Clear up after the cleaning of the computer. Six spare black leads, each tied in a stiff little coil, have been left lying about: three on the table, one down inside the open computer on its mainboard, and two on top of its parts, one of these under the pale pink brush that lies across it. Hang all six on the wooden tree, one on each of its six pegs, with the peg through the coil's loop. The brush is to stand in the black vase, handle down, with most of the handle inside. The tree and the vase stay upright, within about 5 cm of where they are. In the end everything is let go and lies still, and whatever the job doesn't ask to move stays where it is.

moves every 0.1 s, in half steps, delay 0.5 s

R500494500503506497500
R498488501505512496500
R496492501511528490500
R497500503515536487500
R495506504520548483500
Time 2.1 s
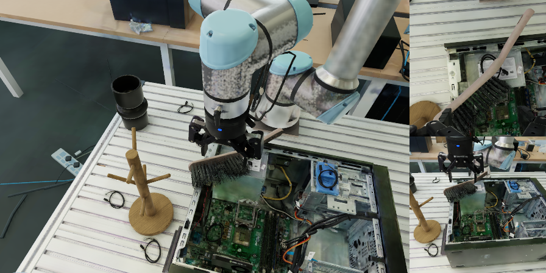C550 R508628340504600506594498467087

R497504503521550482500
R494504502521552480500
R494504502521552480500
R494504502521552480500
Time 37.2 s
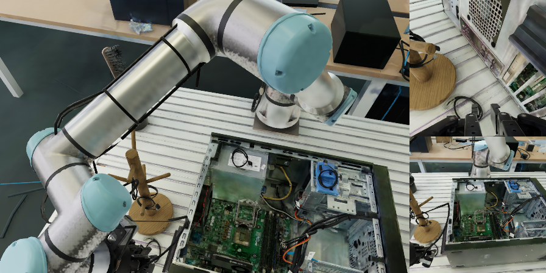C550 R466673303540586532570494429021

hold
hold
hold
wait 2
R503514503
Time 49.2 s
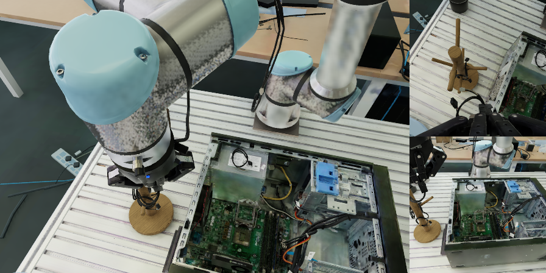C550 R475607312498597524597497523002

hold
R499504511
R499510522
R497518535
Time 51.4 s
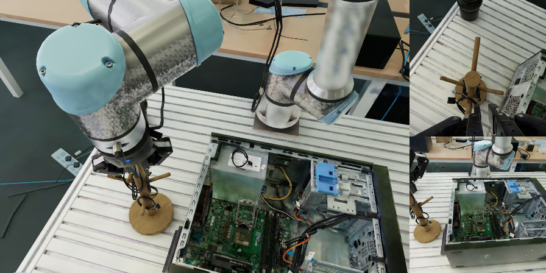C550 R466615325497597526596495527012

R599554564484512501500
R605552566483514499500
R612550570483514499500
R612550570483516499500
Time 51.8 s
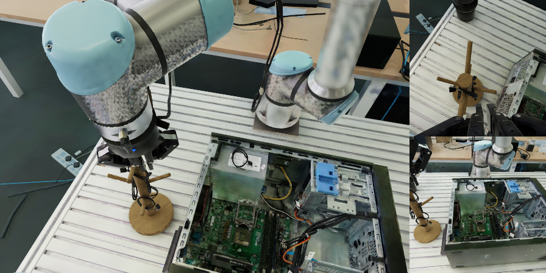C550 R471610325498597524597496525010

R610544569481516500511
R609538567481514500511
R586542554485512501511
R567552541490508501500
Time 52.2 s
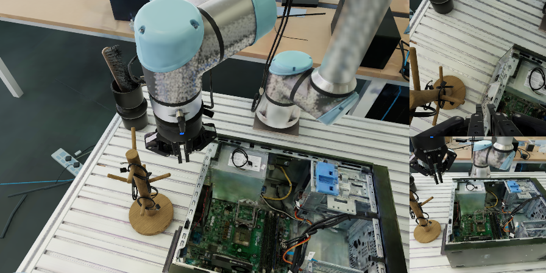C550 R488619336499599515598498518010

R532552521496506499500
R516546509
R501526502
R500512500
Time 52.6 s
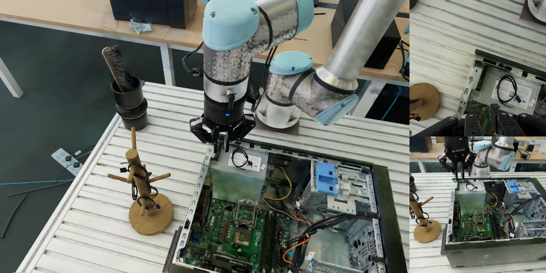C550 R508627349500600504600500509021

hold
hold
hold
R502512499
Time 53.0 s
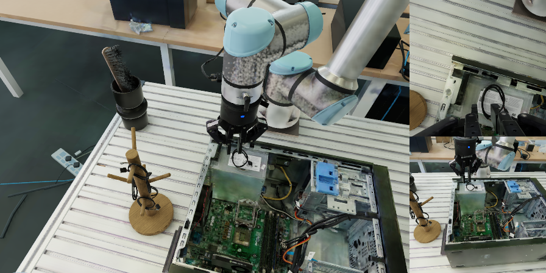C550 R514636353500600500600500506021

R502528499
R502540499
R500540500
R502528499
R502518499
R500508500
R500504500
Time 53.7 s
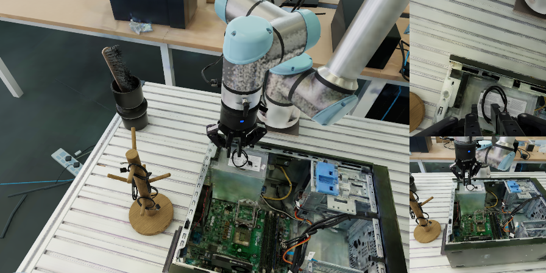C550 R514639353500600500600500506021

hold
hold
hold
R500500500500500500479
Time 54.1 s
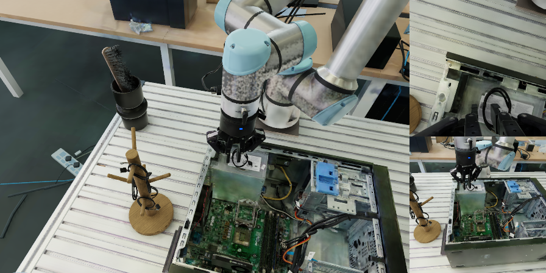C550 R514644353500600500600500506021

R500500500500500500479
R500484500498500501480
R498468501
R484448503
R470442506496498501500
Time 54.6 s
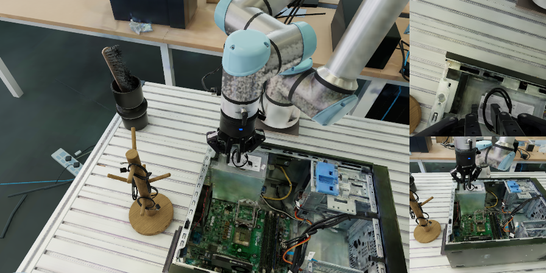C550 R514644353500600500600500506021

R434442512492494501500
R406446515487490500498
R384446518487488500498
R382442519485488501498
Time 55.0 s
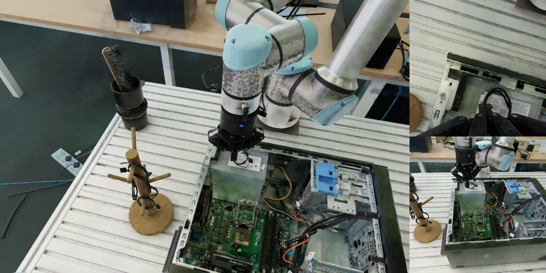C550 R514641353500600500600500506002

R382440519485488501498
R380438519485488501498
R382438519485488501498
R380438519485488501498
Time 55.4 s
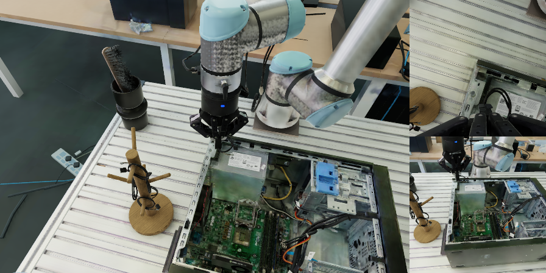C550 R502631355500600494599500510002

R385442515487488498498
R388444512487488500498
R410462501489490499498
R425478496492494501498
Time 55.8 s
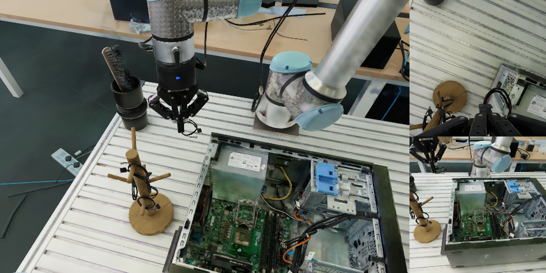C550 R480620358501599485598502518002

R457504485
R475516483498498501498
R495516485
R497508492
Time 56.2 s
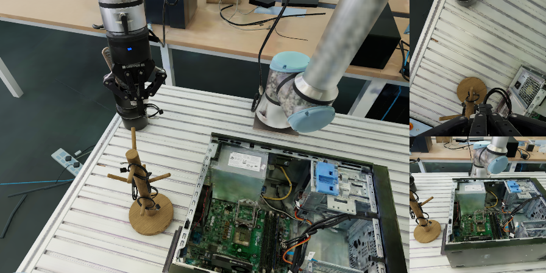C550 R460610360502597477597504525002

hold
hold
hold
hold
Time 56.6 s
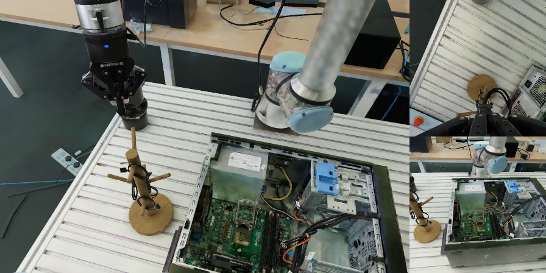C550 R452610358502597475596505527002

R502506489
R504512475
R505520465
R506522462
R506522462
R506522460
R502518470
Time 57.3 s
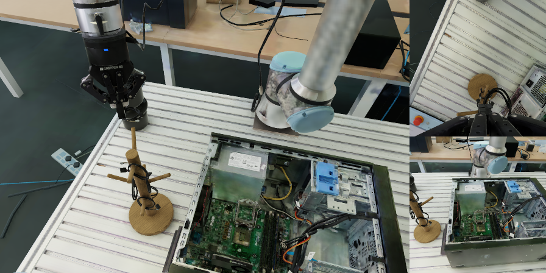C550 R452611356502597474596505527002

R503514478
R501508491
R501504496
hold
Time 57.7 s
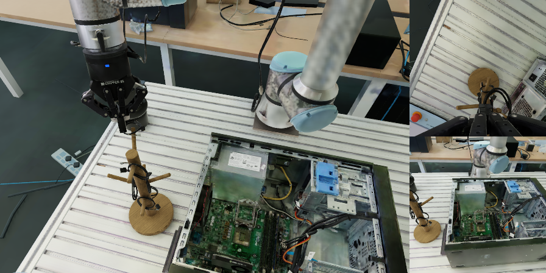C550 R453614349502597474596505527002

hold
hold
R501500502500500500514
R501500502500500500508
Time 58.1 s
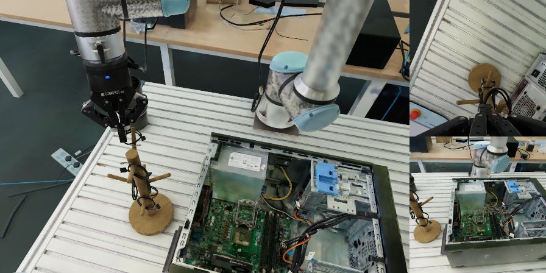C550 R453616346502597474596505527002

R499486504499500498508
R499470509
R498438513
R499418517
R498408518501500502540
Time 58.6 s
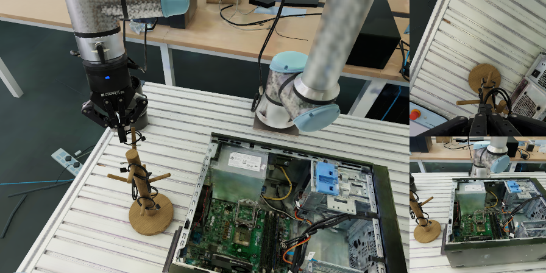C550 R453616346503597474596505527008

R498416518501500502540
R498438513501500502539
R499456511500500500525
R500478506500500500512
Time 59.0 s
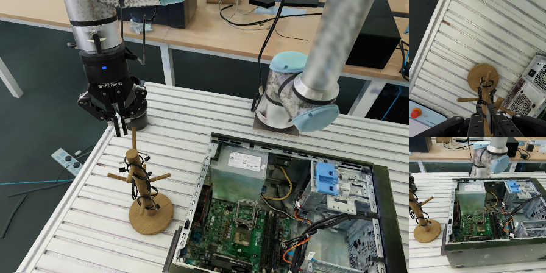C550 R453610347504597474596504527010

R499488504
hold
hold
hold
